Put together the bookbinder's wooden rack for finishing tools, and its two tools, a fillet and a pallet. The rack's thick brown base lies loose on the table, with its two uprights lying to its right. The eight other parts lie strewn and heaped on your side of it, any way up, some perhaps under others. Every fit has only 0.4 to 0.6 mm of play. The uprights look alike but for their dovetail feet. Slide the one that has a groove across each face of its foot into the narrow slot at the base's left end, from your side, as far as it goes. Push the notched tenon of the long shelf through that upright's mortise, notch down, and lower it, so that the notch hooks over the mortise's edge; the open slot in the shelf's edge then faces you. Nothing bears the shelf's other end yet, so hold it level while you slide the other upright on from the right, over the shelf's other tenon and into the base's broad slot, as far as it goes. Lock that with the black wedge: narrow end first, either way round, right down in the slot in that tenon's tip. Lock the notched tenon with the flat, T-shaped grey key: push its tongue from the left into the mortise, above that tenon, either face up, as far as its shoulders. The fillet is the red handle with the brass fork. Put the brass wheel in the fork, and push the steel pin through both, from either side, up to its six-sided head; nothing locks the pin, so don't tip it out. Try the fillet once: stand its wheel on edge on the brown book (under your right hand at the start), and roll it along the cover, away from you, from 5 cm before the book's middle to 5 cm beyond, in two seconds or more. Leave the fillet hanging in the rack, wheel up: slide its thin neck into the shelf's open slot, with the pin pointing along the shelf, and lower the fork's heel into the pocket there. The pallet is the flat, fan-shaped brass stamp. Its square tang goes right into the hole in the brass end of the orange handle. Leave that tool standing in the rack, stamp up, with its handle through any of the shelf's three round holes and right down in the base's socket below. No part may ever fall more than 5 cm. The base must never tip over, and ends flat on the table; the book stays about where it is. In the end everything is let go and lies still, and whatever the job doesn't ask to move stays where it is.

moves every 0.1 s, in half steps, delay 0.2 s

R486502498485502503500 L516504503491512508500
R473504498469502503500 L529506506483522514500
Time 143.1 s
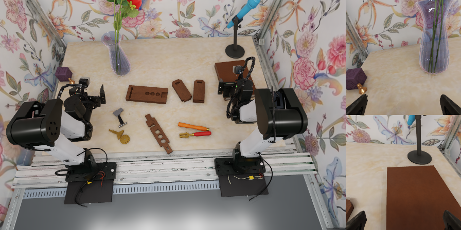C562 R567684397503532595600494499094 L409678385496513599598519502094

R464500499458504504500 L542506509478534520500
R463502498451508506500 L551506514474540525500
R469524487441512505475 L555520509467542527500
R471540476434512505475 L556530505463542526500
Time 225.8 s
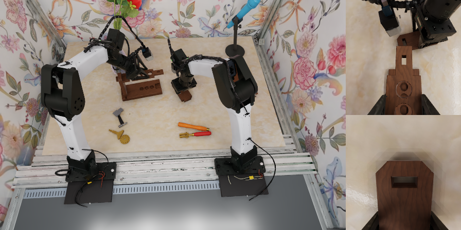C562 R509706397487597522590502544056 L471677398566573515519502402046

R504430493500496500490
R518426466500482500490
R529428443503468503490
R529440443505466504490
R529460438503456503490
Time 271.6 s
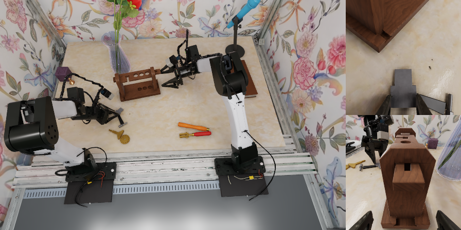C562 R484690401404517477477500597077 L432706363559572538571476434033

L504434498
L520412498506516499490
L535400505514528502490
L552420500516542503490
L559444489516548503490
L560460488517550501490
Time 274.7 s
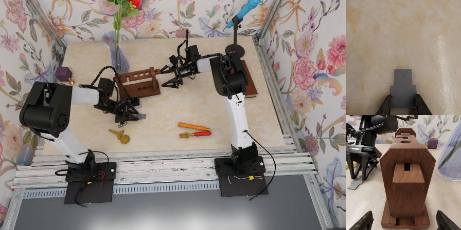C562 R484690401404517477477500597077 L458707358568573504507499400033

L504492501
L504492501
L505492504
L503494503
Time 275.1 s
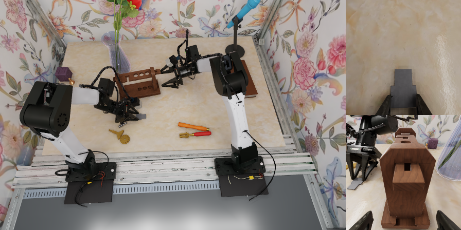C562 R484690401404517477477500597077 L458707358569572503505499400033

L502494504
L502496504
L502496504
hold
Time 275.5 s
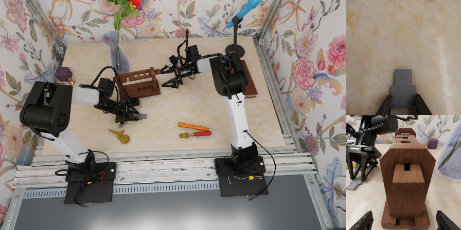C562 R484690401404517477477501597077 L458706358570572503505499400033

hold
hold
L500498500500498500522
L500500500500498500522
L499498502500498500520
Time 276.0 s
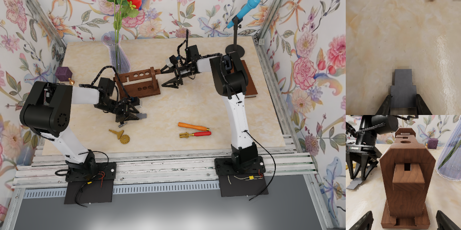C562 R484690401404517477477501597077 L459706359570572503505500400043

hold
hold
hold
L494470501
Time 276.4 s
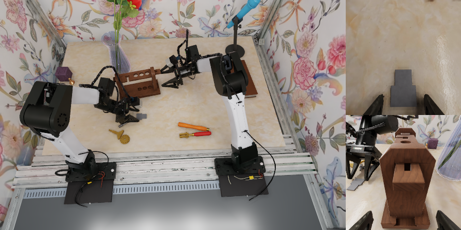C562 R484690401404517477477501597077 L459706359570572503505499400053

L490442497499496502500
L464432490493484505500
L439440483488472508500
L434470476481470510500
L429488469473466514500
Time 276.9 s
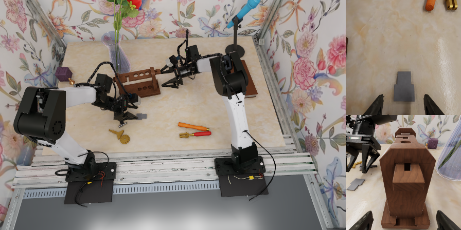C562 R484690401404517477477501597077 L456696359570571508510501401053

L427496463467462517500
L419494463466456519500
L419492463468452520500
L426494464465452520483
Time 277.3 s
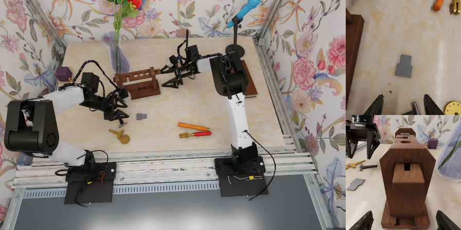C562 R484690401404517477477501597077 L446692357565575513529492405053

L430498465463452519483
L436498467463452519490
L438494474465450520500
L443490478468450523500
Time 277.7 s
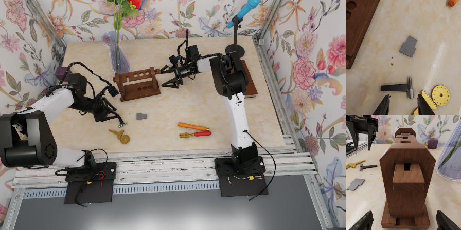C562 R484690401404517477477501597077 L435690352555582515553480418037

L444490482469448521500
L449494483469448521500
L453496484468448520500
L459498487468448523500
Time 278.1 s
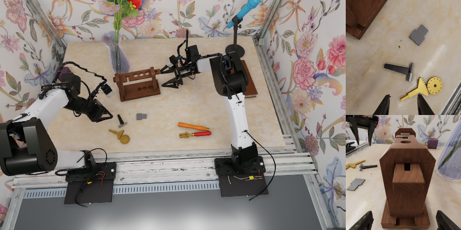C562 R484690401404517477477501597077 L430688350547587516570475433037

L462496489468446523500
L468498492471446522500
L475498492471446522500
L481502495471446522500
